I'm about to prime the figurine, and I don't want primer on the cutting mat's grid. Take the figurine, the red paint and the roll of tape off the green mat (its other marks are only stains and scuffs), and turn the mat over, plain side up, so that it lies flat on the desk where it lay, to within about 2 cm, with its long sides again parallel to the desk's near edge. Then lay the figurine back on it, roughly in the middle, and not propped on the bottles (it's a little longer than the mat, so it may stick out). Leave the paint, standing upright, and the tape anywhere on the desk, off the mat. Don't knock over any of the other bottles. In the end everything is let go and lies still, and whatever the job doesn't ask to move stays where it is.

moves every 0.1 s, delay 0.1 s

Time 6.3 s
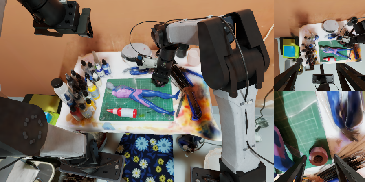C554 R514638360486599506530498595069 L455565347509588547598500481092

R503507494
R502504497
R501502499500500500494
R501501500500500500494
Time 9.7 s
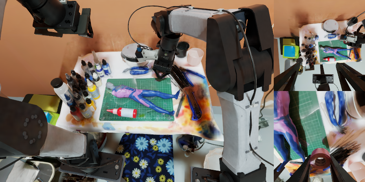C554 R515626359487599506529498596044 L455565347509588547598500481092

R501503499
R501504499
R501503499
R501503499
R501503499
R500503499
R500503499
R500503499
R500503499
R513503493499499500490
R525503488499497500490
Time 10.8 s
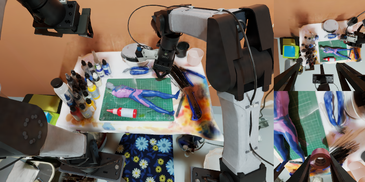C554 R515626359487599506529498596044 L455565347509588547598500481092

R536503481499495500490
R544499485501495501490
R543496486502494502490
R540497485502493502490
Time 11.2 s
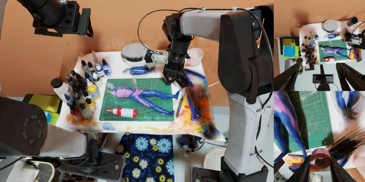C554 R526627353489599503527500596044 L455565347509588547598500481092

R539499483502492502490
R538500483501492502490
R538500483501491502490
R538500483501491503490
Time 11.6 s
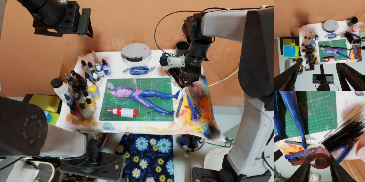C554 R540627348489599502523500597044 L455565347509588547598500481092

R537501483502491503490
R534505484502492503490
R530508485502492503490
R519508488501493503490
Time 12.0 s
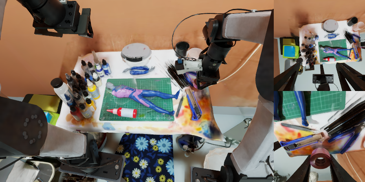C554 R553628343488599502518500598044 L455565347509588547598500481092

R509513492501495503490
R502517496502496503490
R500515495501498503490
R500516494499499503490
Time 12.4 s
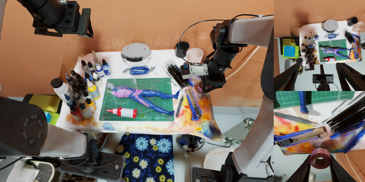C554 R556631342488599503513498599044 L455565347509588547598500481092

R500517495
R500519495498500503490
R500520493497500503490
R500519492497500503490
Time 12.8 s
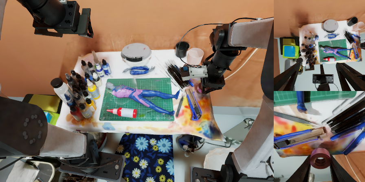C554 R556633343488599505512496599044 L455565347509588547598500481092

R500520491496500503490
R500520492496500503490
R500521492497500503490
R500521492496501503490
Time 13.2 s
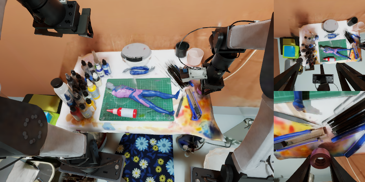C554 R557636343488599506512496599044 L455565347509588547598500481092

R500518491496501503490
R500515492496501503490
R500513492497501503490
R500513492497501503490
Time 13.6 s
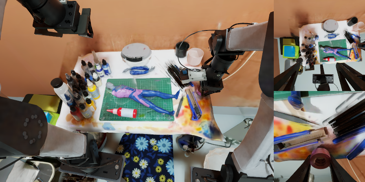C554 R557638343488599505512496599044 L455565347509588547598500481092

R500513492497501503490
R500512492497501503490
R499510494497500502490
R499506497
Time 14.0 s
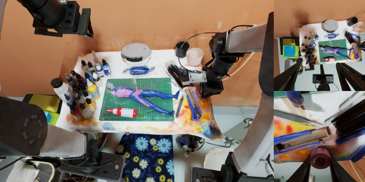C554 R557640341487599504513498599044 L455565347509588547598500481092

R499503499
hold
hold
hold
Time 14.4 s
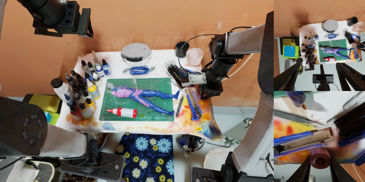C554 R556641341486599503512499599044 L455565347509588547598500481092

R500500500500500500534
R500500500500500500534
R500500500500500500520
hold
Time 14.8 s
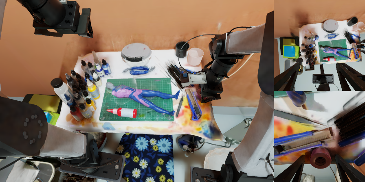C554 R556641341486599503512499599077 L455565347509588547598500481092

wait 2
R500488500
R500475500
R498459502
R496444510505501499500
R483443517509502499500
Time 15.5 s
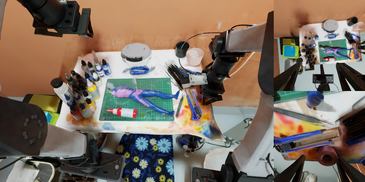C554 R556637337485599495512507599077 L455565347509588547598500481092

R470450518509503498500
R469465512506503499500
R465474509505504499500
R463477508505506498500
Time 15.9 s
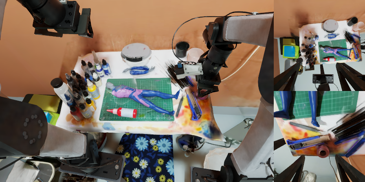C554 R549628339486599498512504599077 L455565347509588547598500481092

R455477508506507498500
R467477509506506498500
R469478509506507498500
R465477511506508498500
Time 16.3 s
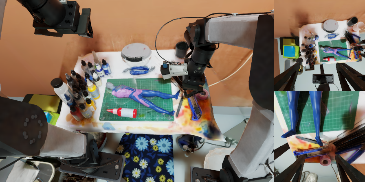C554 R537627339486599498514504599077 L455565347509588547598500481092

R456478509505507498500
R467481508504506498500
R469486506503507498500
R466489506502507497500
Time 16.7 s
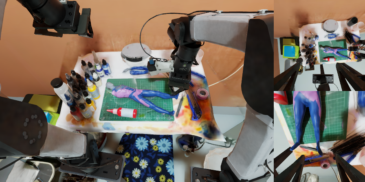C554 R526623340486599502518501598077 L455565347509588547598500481092

R457489505502507497500
R467489505503506498500
R468489505503507498505
R465488506503507497505
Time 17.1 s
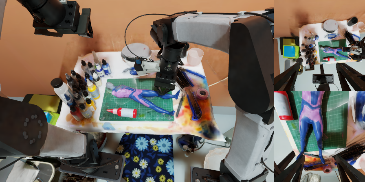C554 R515622340488599501521501598078 L455565347509588547598500481092

R455488506503507497500
R466489504502506498500
R467489505503507498500
R467488506503507498500
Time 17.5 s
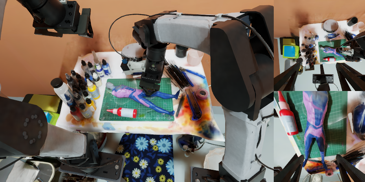C554 R503622340489599501524501597082 L455565347509588547598500481092

R463488506503506498500
R466489503503505498500
R478490503503505499500
R482490504504505499500
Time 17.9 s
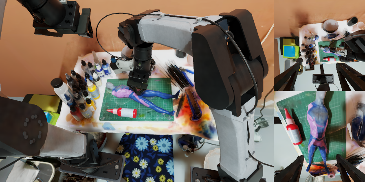C554 R493621341490600501527502596082 L455565347509588547598500481092

R483490504503504499500
R482490504503503498500
R483491502503502498500
R484491503504502499500
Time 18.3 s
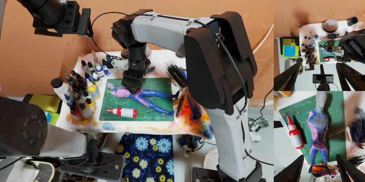C554 R489620342491600501530502595082 L455565347509588547598500481092

R485490503504502499500
R486490502503502499500
R486491502503502499500
R489492502503502499500
